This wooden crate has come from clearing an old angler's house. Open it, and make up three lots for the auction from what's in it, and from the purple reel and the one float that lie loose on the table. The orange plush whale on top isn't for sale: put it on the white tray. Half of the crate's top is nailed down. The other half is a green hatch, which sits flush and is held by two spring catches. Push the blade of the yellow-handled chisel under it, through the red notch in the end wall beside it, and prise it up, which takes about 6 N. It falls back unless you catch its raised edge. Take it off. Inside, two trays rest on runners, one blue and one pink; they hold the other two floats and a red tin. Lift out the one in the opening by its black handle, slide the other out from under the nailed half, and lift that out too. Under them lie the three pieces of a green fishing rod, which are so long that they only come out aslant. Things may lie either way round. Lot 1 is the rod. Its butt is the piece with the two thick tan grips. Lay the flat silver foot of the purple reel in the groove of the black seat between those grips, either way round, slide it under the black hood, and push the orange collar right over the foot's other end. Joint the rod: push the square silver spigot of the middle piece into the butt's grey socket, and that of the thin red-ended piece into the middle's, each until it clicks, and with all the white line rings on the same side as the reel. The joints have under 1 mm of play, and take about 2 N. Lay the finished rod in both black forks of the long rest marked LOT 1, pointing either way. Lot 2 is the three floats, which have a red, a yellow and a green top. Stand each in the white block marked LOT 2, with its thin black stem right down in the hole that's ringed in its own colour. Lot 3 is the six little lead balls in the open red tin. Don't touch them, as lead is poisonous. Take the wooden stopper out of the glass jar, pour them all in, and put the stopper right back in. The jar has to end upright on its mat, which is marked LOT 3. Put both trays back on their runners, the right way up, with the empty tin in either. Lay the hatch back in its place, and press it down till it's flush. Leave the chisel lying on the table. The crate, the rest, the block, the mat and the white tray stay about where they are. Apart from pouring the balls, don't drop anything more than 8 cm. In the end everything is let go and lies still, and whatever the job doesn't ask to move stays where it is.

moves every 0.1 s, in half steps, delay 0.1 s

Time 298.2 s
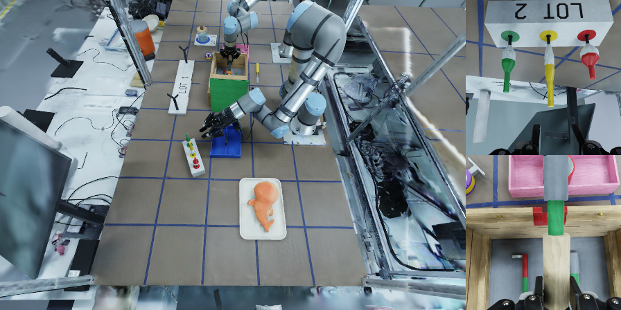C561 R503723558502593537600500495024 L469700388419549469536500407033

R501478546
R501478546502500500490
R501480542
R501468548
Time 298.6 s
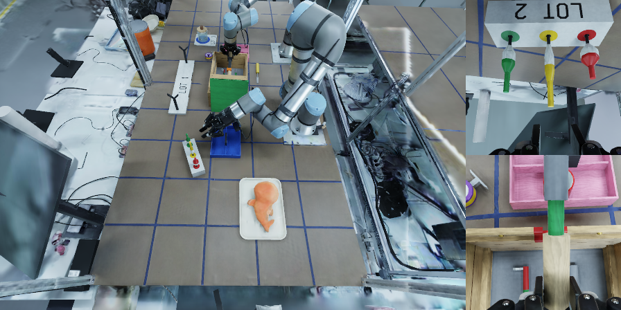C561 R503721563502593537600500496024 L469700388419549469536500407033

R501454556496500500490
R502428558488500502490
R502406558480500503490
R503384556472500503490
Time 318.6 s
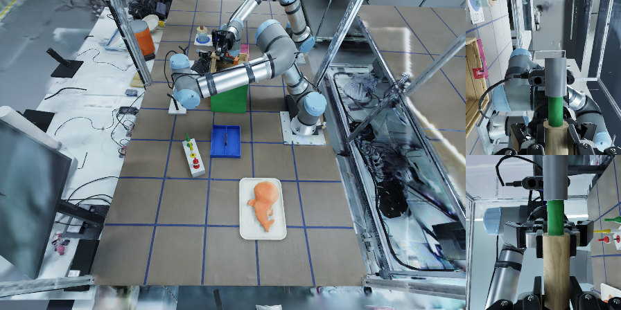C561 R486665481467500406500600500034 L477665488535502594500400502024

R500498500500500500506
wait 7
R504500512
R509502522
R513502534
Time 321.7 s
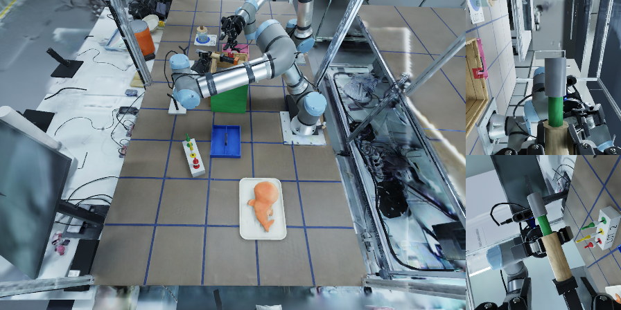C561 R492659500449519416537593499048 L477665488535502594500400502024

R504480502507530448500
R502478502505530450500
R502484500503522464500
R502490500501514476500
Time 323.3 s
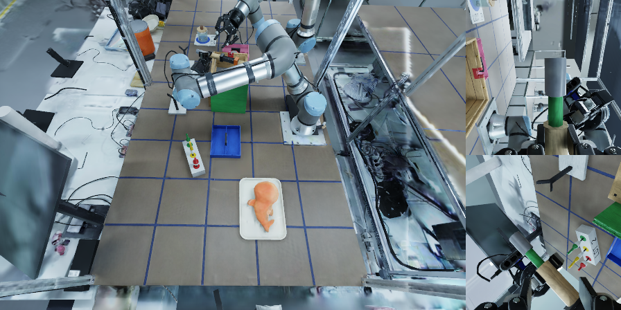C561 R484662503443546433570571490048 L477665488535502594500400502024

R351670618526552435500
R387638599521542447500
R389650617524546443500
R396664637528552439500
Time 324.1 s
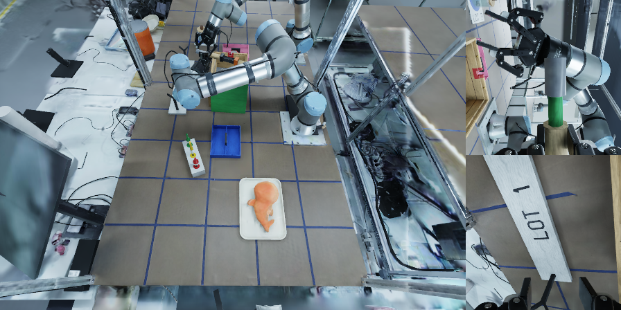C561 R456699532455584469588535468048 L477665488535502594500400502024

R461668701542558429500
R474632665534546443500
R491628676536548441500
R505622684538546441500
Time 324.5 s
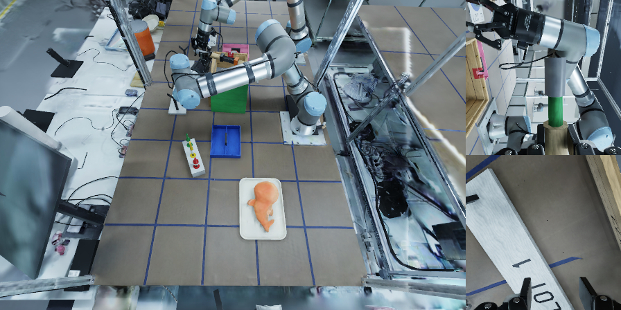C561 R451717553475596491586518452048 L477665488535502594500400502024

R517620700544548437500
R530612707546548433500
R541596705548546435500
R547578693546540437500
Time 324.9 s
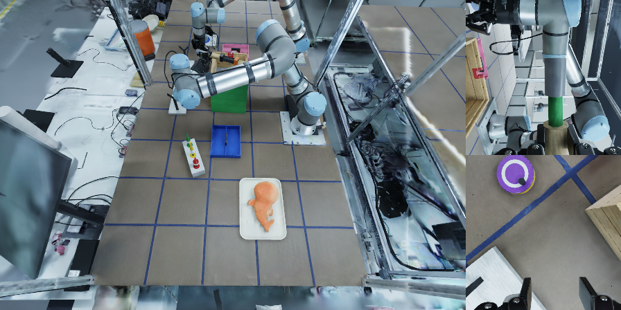C561 R452731575500599511578507438048 L477665488535502594500400502024

R549562677542534443500
R548546655539528449500
R544534631533522457500
R535524605527518465500
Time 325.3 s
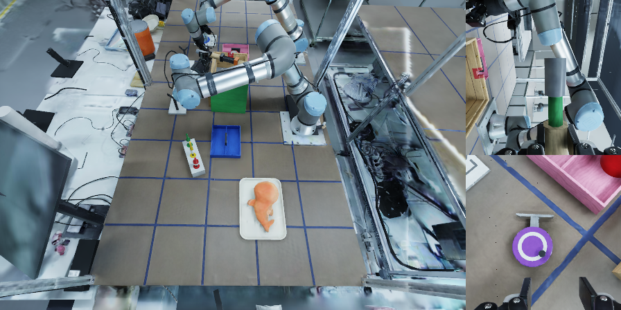C561 R458739597527592527568501427048 L477665488535502594500400502024

R526518575519512475500
R515512550512508484500
R509510530506504492500
R504508516
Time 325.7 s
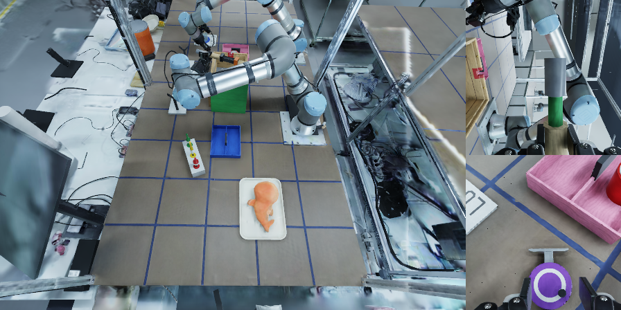C561 R462741607539586533564500423048 L477665488535502594500400502024

R502506508
R500506506
R500506504
R500506504
R500506502
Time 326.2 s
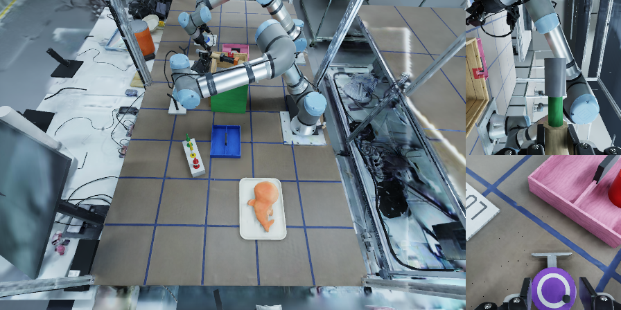C561 R462741608540585534564500423048 L477665488535502594500400502024

R500504500
hold
hold
hold
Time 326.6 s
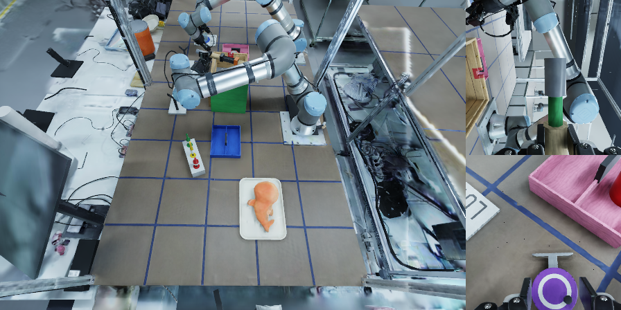C561 R462742608540585533564500423048 L477665488535502594500400502024

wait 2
R502508500500500500522
R502516500500500500522
R502522500500500500522
R502526500500500500522
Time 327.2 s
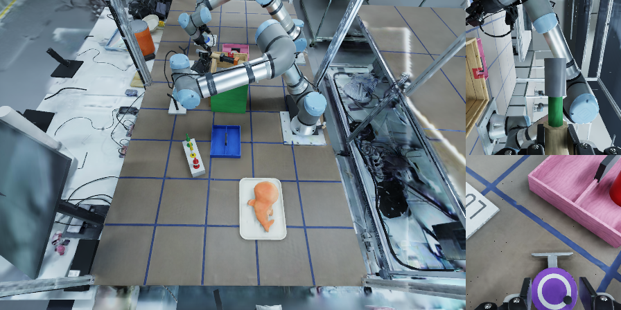C561 R462742608540585533564500423053 L477665488535502594500400502024

R502528500500500500511
R502526502
R502522502
R502520502
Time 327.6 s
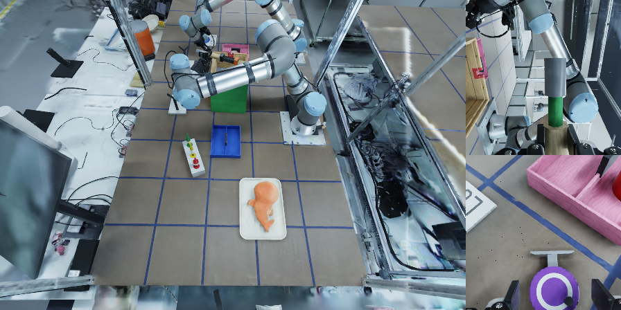C561 R462746608540585533564500423070 L477665488535502594500400502024

R502518500
R502518500
R500516500
R500514500
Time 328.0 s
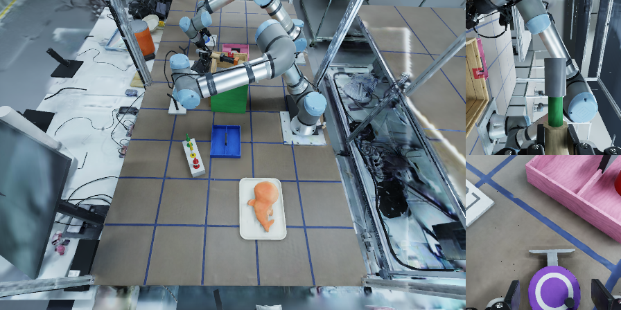C561 R463748608540585533564500423070 L477665488535502594500400502024

R500512500
R500512500
R500510502
R500510502
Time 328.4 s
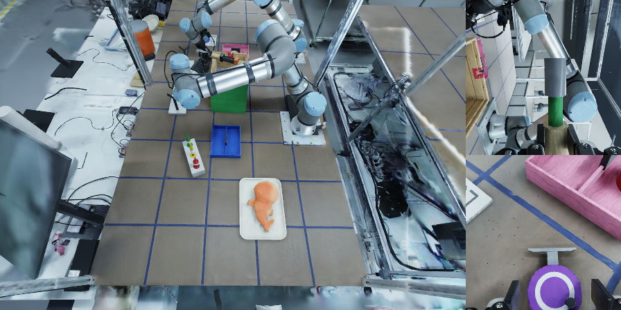C561 R463749608540585533564500423070 L477665488535502594500400502024

R500510502
R500510500
R500508500
R500508500
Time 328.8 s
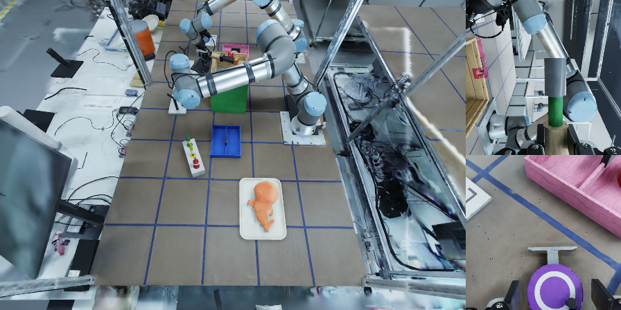C561 R463750608540585533564500423070 L477665488535502594500400502024

R500508500
R500508500
R500508502
R500508502
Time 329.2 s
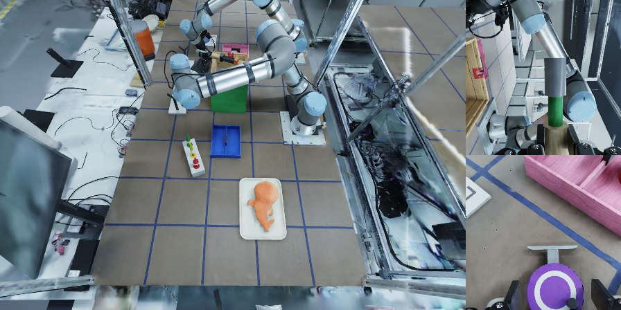C561 R463751608540585533564500423070 L477665488535502594500400502024

R500508502
R500508500
R500506500
R500506500
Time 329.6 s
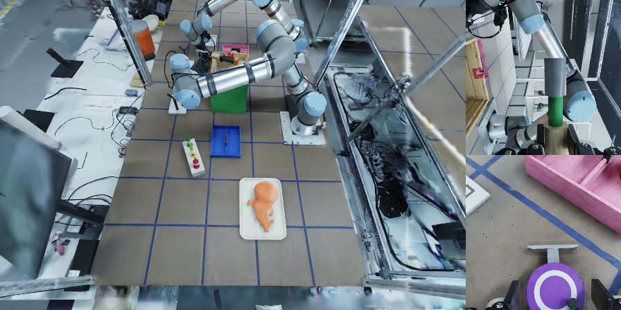C561 R463752608540585533564500423070 L477665488535502594500400502024

hold
hold
hold
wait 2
R500500502500500500460
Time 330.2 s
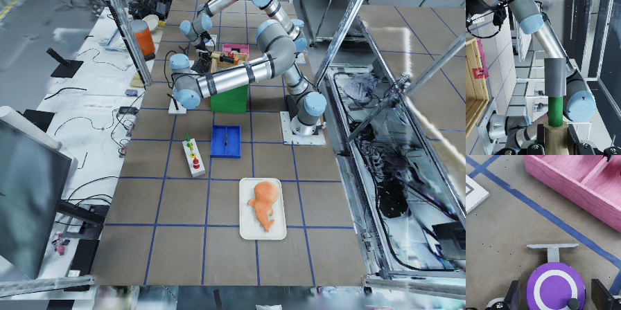C561 R463753608540585533564500423070 L477665488535502594500400502024

R500500502500500500460
R500498502500500500460
hold
R500498500500500500460
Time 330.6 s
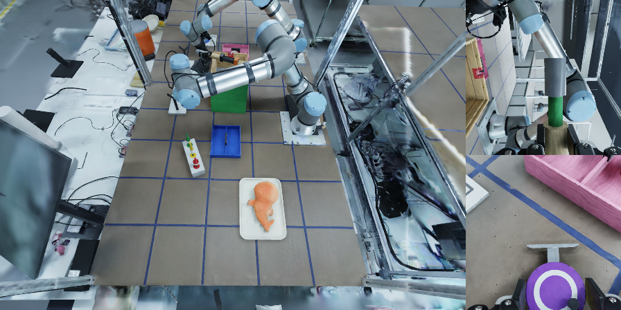C561 R463753608540585533564500423057 L477665488535502594500400502024

R500496500500500500460
R500496500500500500460
R500496500500500500460
hold
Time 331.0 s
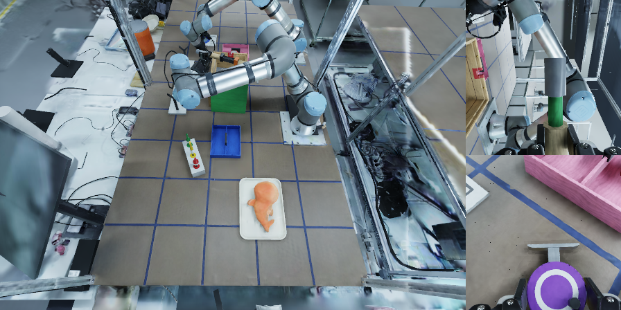C561 R463753608541585533564500423056 L477665488535502594500400502024

hold
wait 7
R500464500
R500426500
R500380500
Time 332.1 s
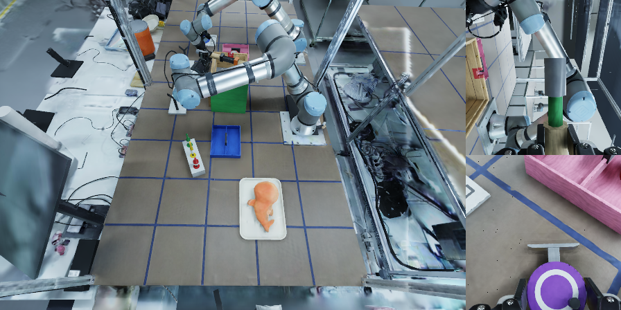C561 R463751608540585533564500423056 L477665488535502594500400502024

R500348500
R504332492498498500490
R508324482496498502490
R519336451486494510490
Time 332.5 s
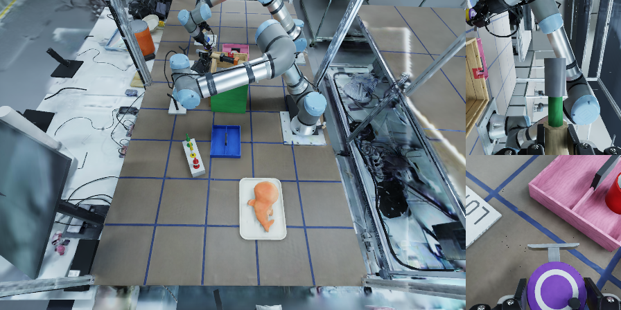C561 R462735608540585533564500423056 L477665488535502594500400502024

R528350421476492517490
R537368391467490523490
R545384371461488527490
R548394355457486529490
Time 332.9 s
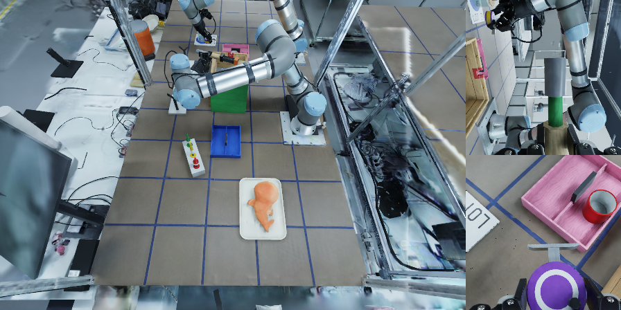C561 R465716600534590527566498425056 L477665488535502594500400502024

R539422385467488523490
R541424381465488525490
R543422377463488525490
R546416363459486529490
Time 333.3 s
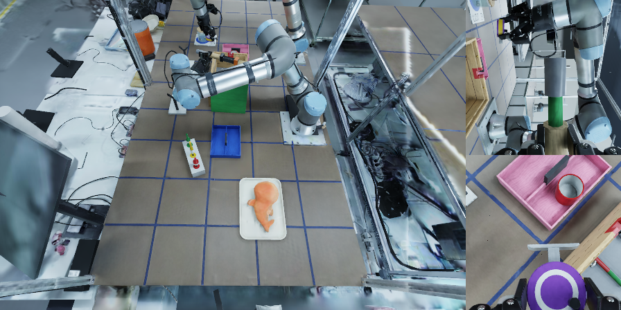C561 R470705585523596513570493429056 L477665488535502594500400502024

R550408351455486531490
R541428383465488523490
R541426379465488525490
R543424377463488525490
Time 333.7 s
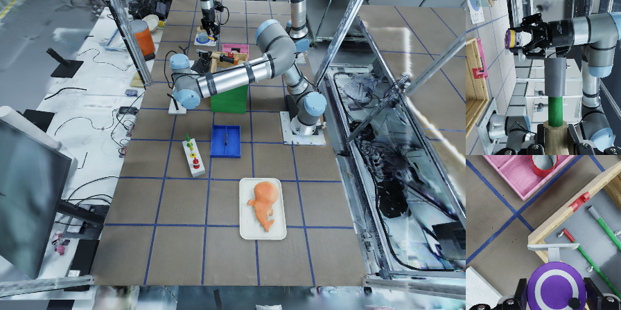C561 R475695569511599497575490434056 L477665488535502594500400502024

R548416363459486529490
R552408351455486531490
R541428383465488523490
R543424381465488525490
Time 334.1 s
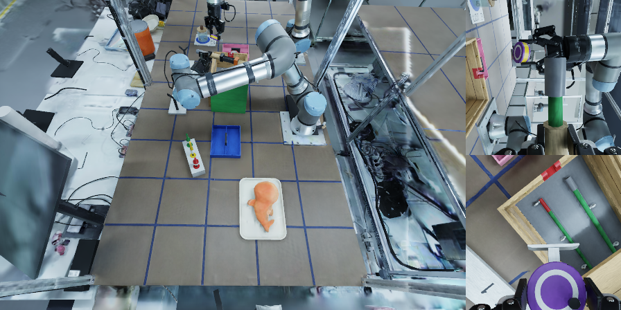C561 R480685554499598481579489440056 L477665488535502594500400502024

R543422377463488525490
R548414363459486527490
R552406353455486531490
R541428383465488523490
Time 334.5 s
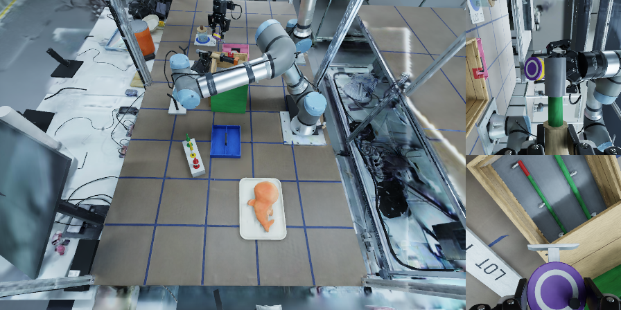C561 R485675539490594466583489445056 L477665488535502594500400502024

R543424381465488525490
R545422377463488525490
R548414363459488527490
R554406353455486531490
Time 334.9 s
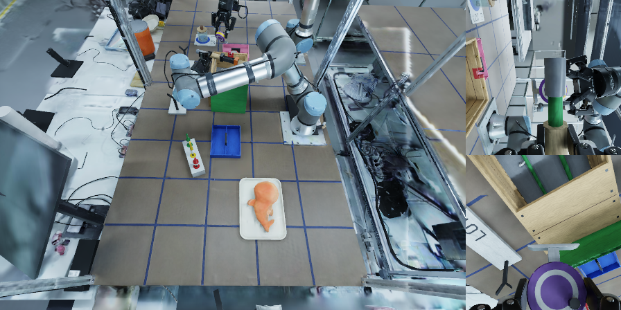C561 R489665524482585451587490451056 L477665488535502594500400502024

R543426385465488523490
R545424381465488525490
R545426383465488525490
R547420375463488525490
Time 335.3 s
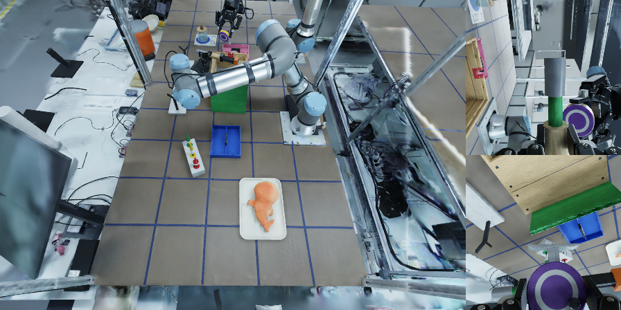C561 R495655508476574437590493457056 L477665488535502594500400502024

R541432393467490521490
R534446411474490517490
R526462431480492513490
R521472443484494510490
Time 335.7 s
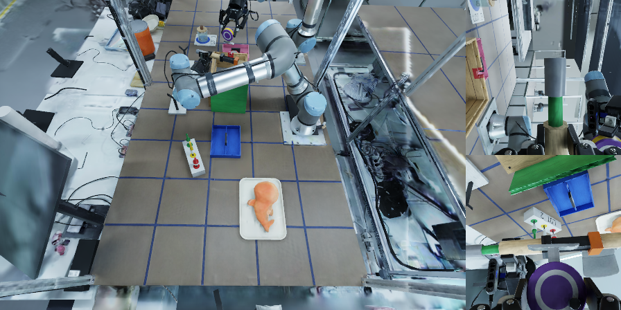C561 R499646495472561426592496462056 L477665488535502594500400502024

R517478454486496508490
R513488456488496506490
R511494460490496506490
R509500460492496504490
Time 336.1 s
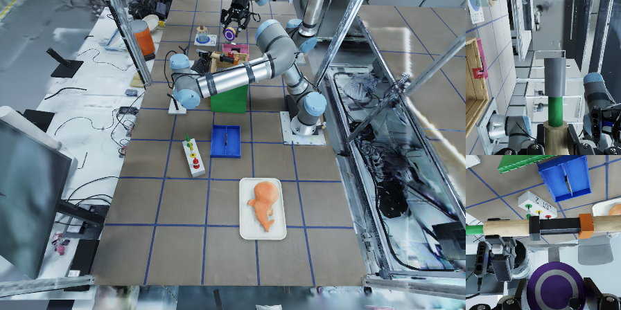C561 R501642490471556422593498464056 L477665488535502594500400502024

R507502464494498504490
R505504466494498504490
R503504470
R501508474
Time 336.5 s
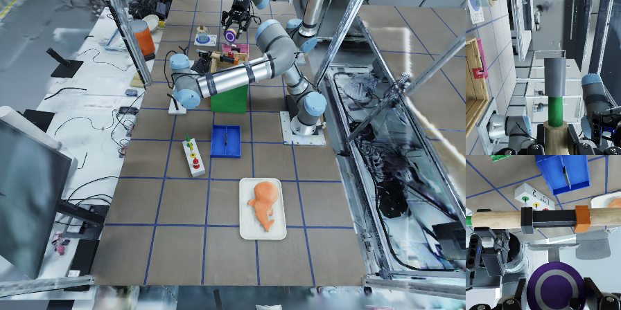C561 R502642485471553420594499465056 L477665488535502594500400502024

R499512478
R497514480
R498516484
R496514484
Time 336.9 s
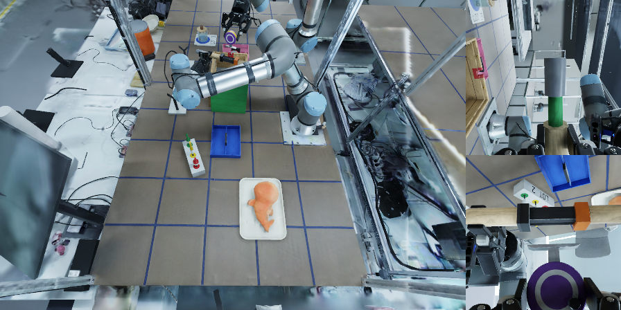C561 R502642483470551420594499465056 L477665488535502594500400502024

R498514486
R498514488
R498512488
R498512490
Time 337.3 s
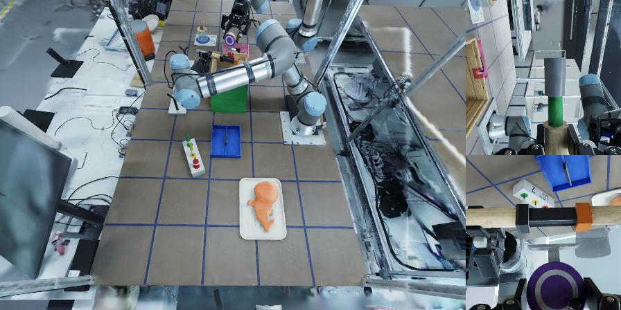C561 R502643481470551420594499465056 L477665488535502594500400502024

R498512490
R498510490
R498510490
R498510492
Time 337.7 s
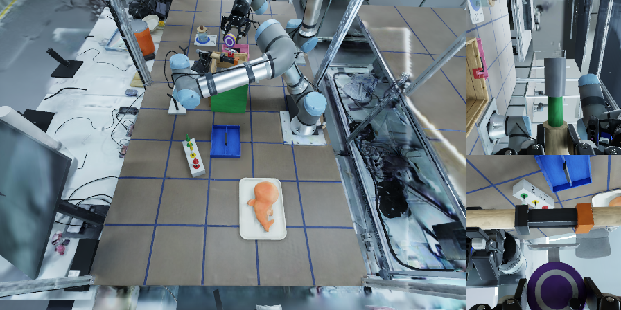C561 R501644480470551420594499465056 L477665488535502594500400502024

R498510492
R498510492
R498510492
R500510492
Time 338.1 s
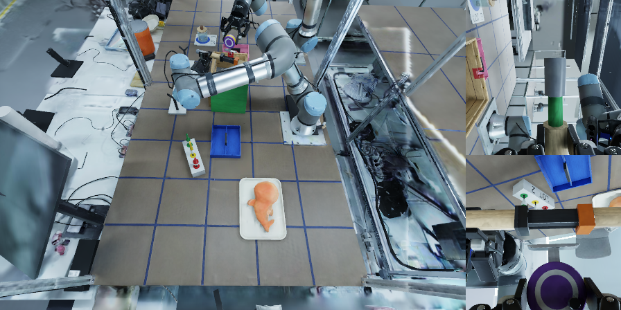C561 R501645480470551420594499465056 L477665488535502594500400502024

R500510492
R500510492
R500510492
R500508494
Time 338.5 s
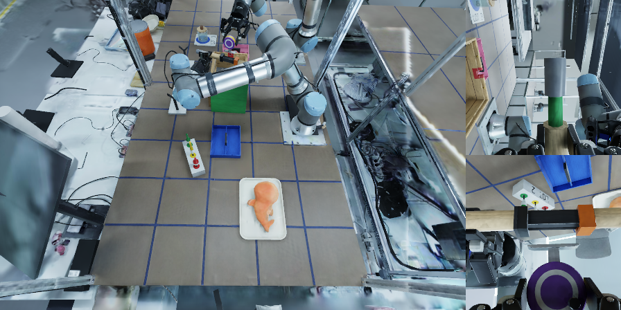C561 R501646479470551420594499465056 L477665488535502594500400502024

R500506494
R500506496
R500504496
R500504498
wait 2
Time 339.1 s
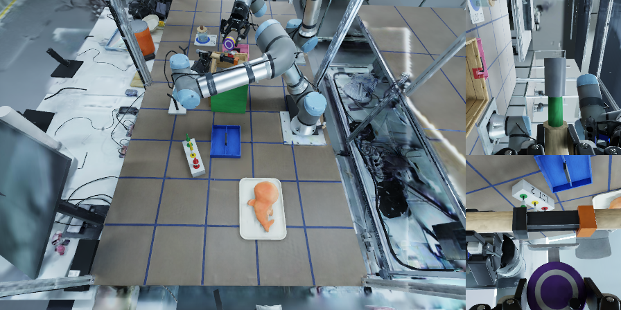C561 R501646478470551420594499465056 L477665488535502594500400502024

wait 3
R500504498
R498506496
R498510494
R498512494500498498490
R498512494
R498510494
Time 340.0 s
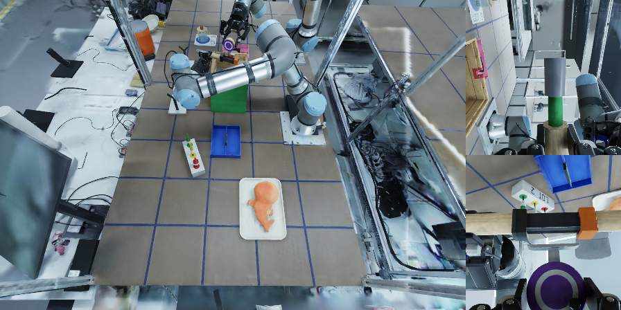C561 R500648478471552419594499465056 L477665488535502594500400502024

R498510496
R498508496
R498508498
R500506498
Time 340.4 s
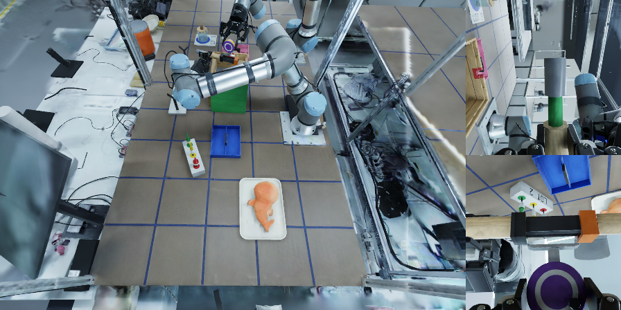C561 R500649477472552419594498466056 L477665488535502594500400502024

R500508498
R500508498
R500510500
R500510500
